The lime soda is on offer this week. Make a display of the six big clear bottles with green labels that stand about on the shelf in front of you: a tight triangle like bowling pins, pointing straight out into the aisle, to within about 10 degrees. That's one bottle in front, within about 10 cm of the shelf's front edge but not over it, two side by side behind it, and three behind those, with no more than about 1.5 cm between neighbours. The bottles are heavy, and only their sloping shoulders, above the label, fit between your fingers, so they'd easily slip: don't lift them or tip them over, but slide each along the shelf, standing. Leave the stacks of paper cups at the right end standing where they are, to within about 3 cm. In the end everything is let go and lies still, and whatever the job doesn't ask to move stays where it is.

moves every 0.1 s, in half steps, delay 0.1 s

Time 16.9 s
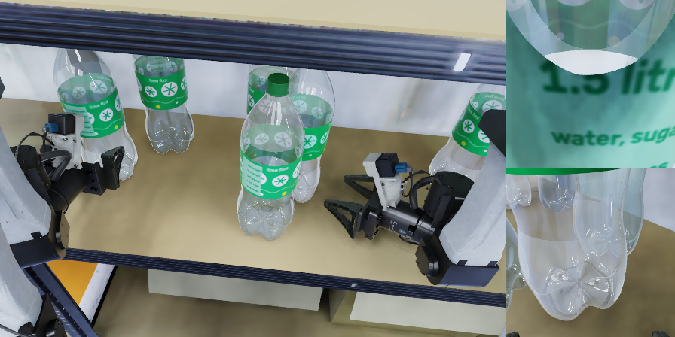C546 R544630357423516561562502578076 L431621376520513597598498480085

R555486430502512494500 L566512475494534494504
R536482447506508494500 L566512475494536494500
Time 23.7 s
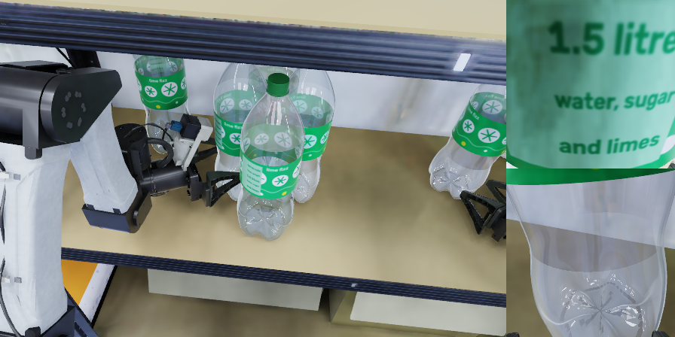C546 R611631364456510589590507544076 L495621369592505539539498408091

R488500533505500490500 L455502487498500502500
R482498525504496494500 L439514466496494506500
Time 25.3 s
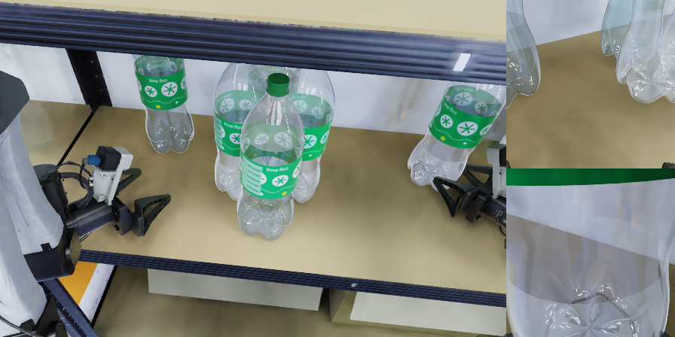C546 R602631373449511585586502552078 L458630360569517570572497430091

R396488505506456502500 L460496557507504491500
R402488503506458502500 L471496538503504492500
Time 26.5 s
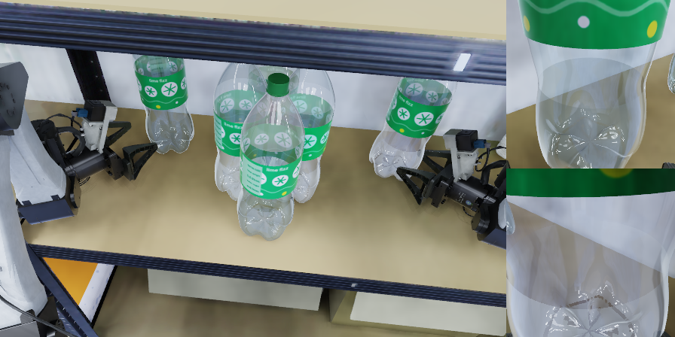C546 R583630381434511574575501567078 L447626390569506572572499431091

R361492488502450504500 L504512500
R363494486502450504500 L502510500
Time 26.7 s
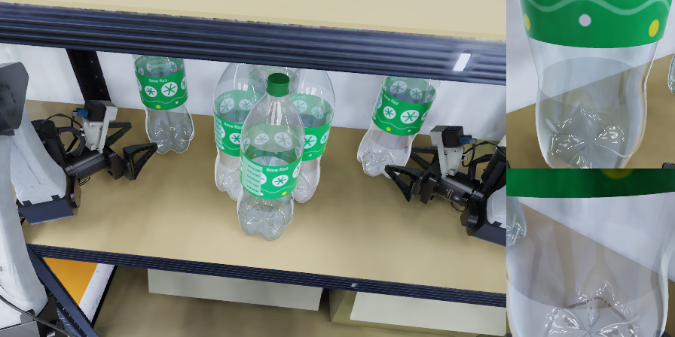C546 R576630382430511570571501571078 L447626390569506572572498431091

R364492482502452504500 L502510500
R364492480502454504500 L502508500
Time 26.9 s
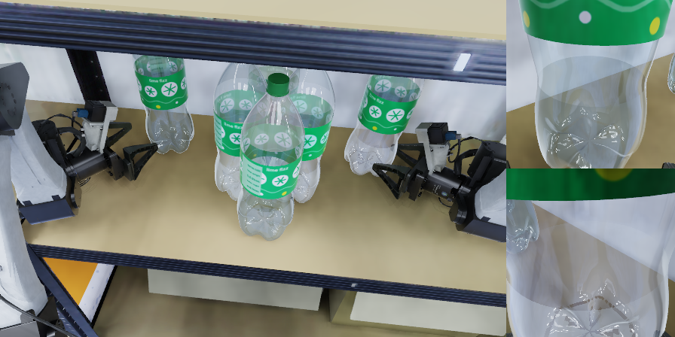C546 R570630383426511566567501575078 L447626390569506572572498431091

R366492478504454504500 L502504500
R366494478504454504500
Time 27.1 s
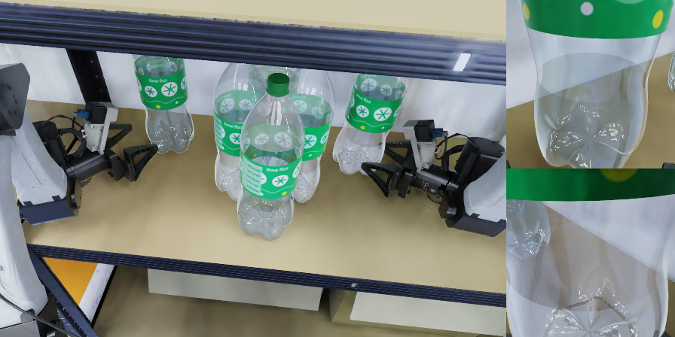C546 R564630384423511563563500578078 L447627390569506572572497431091

R368494477502454504500
R394494476502460504500
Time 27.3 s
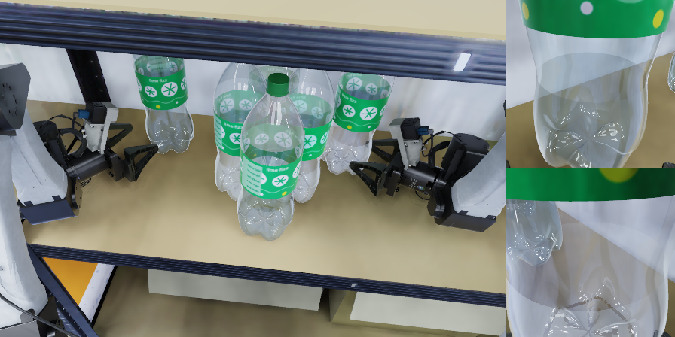C546 R557630385420511558559500581078 L447627390570506572572497430091

R400492473502464504500
R406492473502466504500
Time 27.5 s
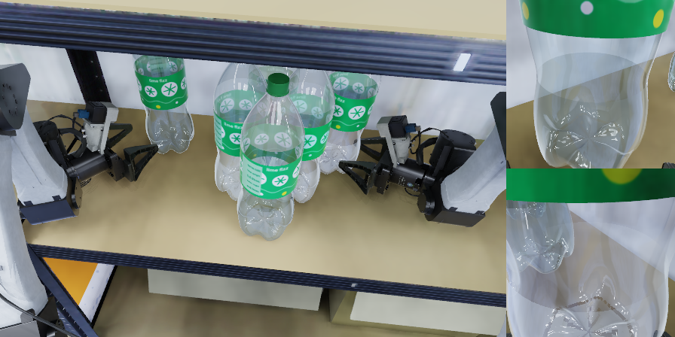C546 R553630385417511555555500583078 L447627390570506572572497430091

R404494475500466504500
R404494475502466504500
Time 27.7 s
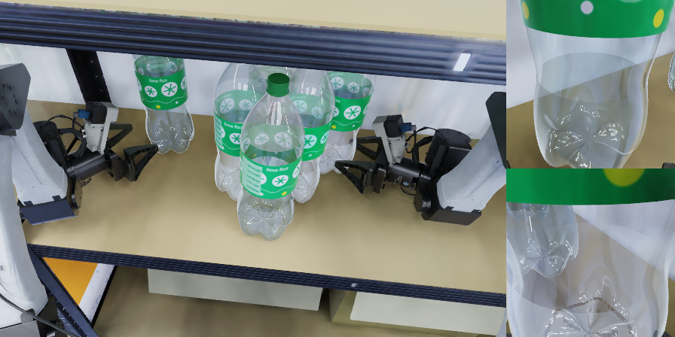C546 R550630385416510554554500584078 L447627390570506572572497430091

R408492475502468504500
R416494474500470504500
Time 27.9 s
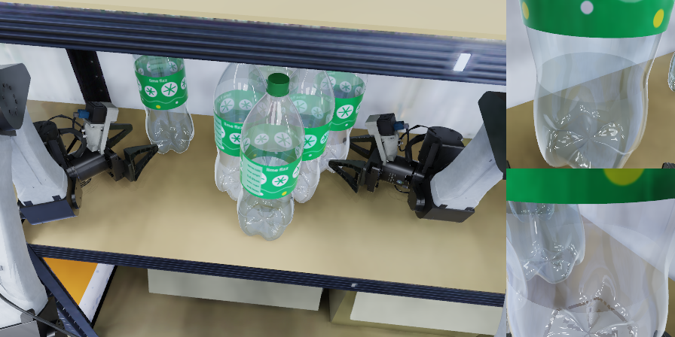C546 R547630385415510552552499585078 L447627390570506572572497430091

R422494476500470504500
R432492475502472504500
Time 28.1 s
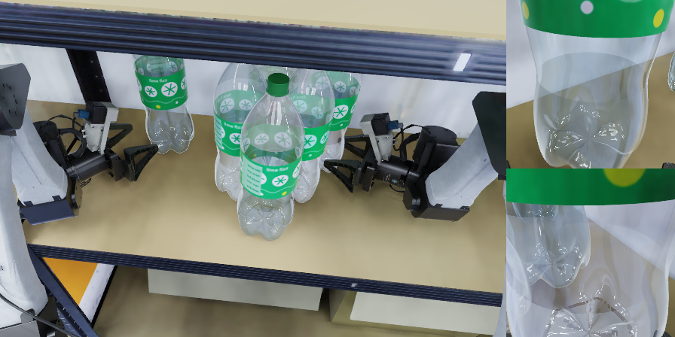C546 R545630385414510551551500586078 L447627390570506572572497430091

R430492475502472504500
R428494475502472504500
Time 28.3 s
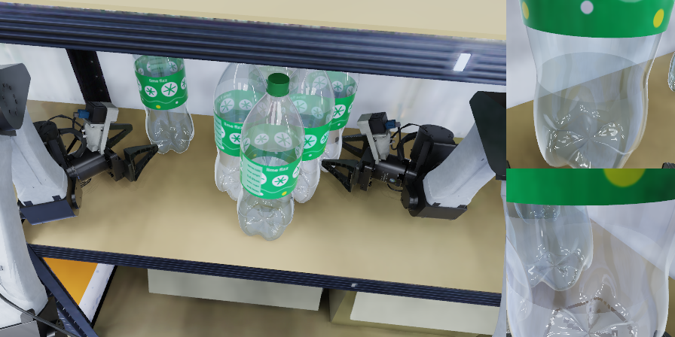C546 R544630386414510550550500587078 L447627390570506572572497430091

R424492477502472504500
R428494475502474504500
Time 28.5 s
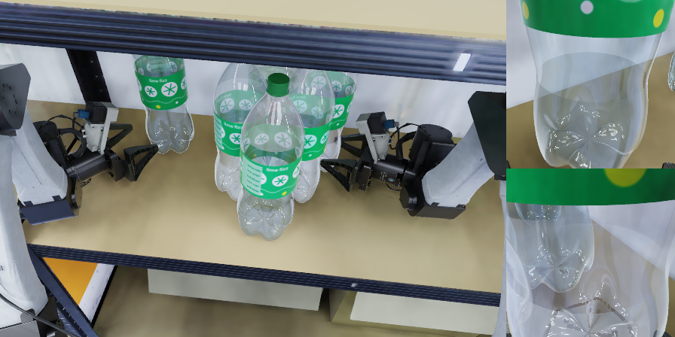C546 R543630386414510549549500587078 L447627390570506572572497430091

R436494475500474504500
R442494474500476502500
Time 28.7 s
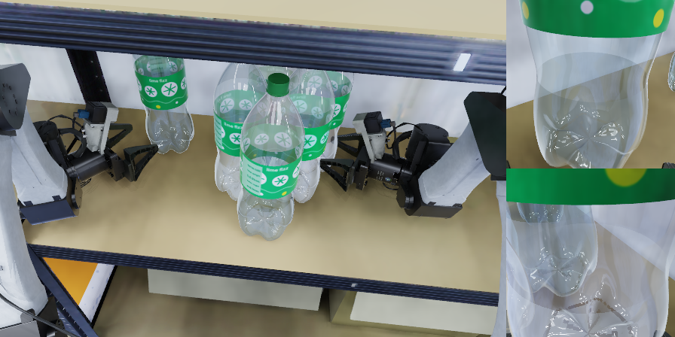C546 R541630386413510548549499587078 L447627390570506572572497430091

R442492474500476502500
R442492474502476502500
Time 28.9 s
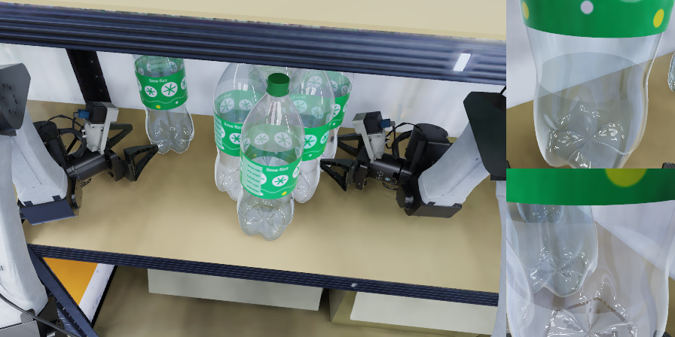C546 R541630386413510548549500587078 L447627390570506572572497430091

R444492474502476504500
R444492474502476504500
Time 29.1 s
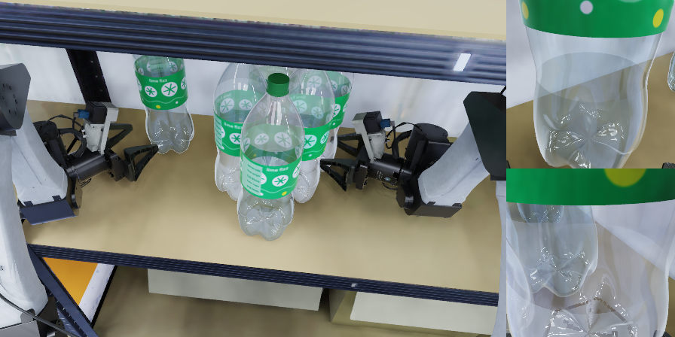C546 R541630386413510548548500587078 L447627390570506571572497430091

R444494474502476502500
R471496484500488502500 L517508513498502502494
R500498494500498500500 L532514526496502504494
R504498496500500500500 L530512524498500506500
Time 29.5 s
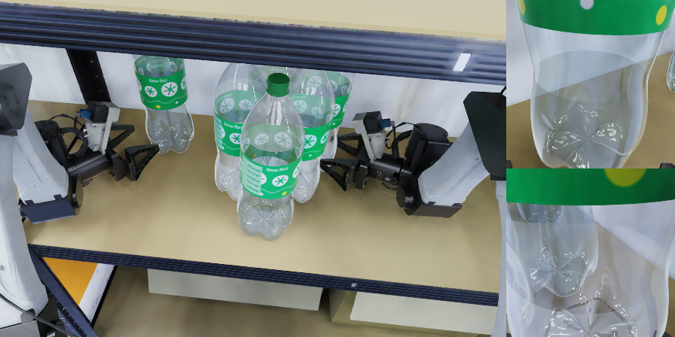C546 R541630386413510548548500587078 L449628391571508570571495429087

R519494489500498502500 L524506524503498508500
R535490481498498504500 L518506527505496508500
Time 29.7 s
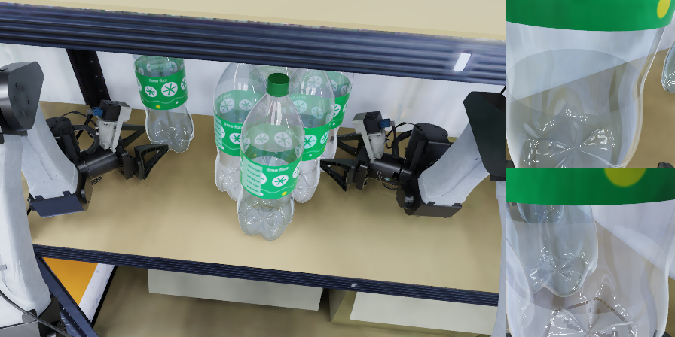C546 R541630386413510548548500587078 L453629392573509568569494428086

R556486468499498508500 L516504527505494508500
R571478457501496508500 L518504521504496506500
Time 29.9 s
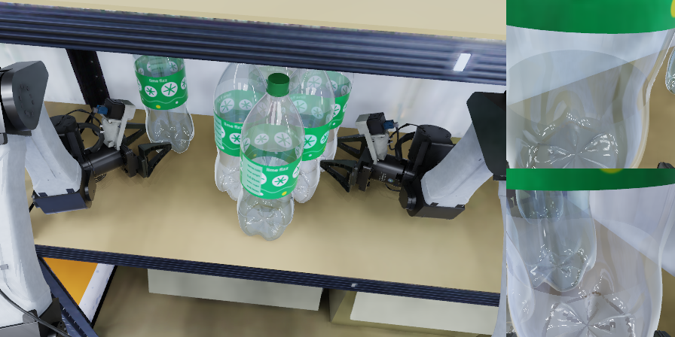C546 R544630385413510549549501587078 L454630394572510569569495428086

R559474458501494508500 L519502515504498506500
R528470468502492506500 L530500504504508504500
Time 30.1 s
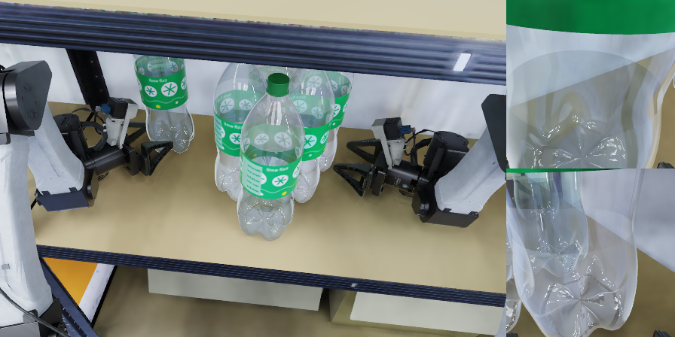C546 R551631383414509551551503586078 L454630396571510570571496429086

R503466480506490504500 L540498495504514504500
R491466485506490502500 L557494480506526502500
